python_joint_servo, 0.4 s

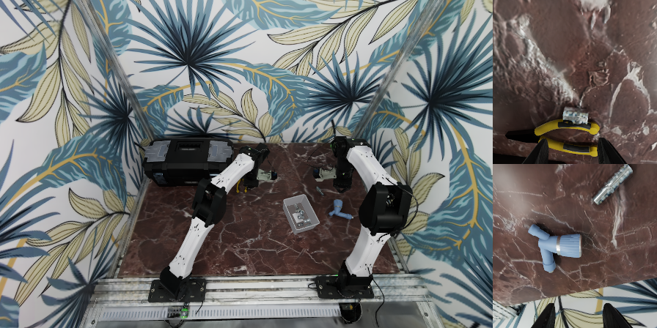R joints -1 112 100 -82 15 -70, 355 -357 142, -9 -25 -96, 94 -35 0, 38. L joints -34 143 134 -73 -5 58, 433 28 61, 14 0 -99, -99 4 -14, 41. Camera -91 64 896, 61 -2 -79, -2 -100 1
right.servo_j([-0.024, 1.950, 1.750, -1.428, 0.254, -1.229])
right.gripper.move(0.038)
left.servo_j([-0.597, 2.503, 2.341, -1.280, -0.087, 1.010])
left.gripper.move(0.041)

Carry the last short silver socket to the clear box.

left.servo_j([-0.594, 2.505, 2.288, -1.225, -0.086, 1.019])
left.gripper.move(0.042)
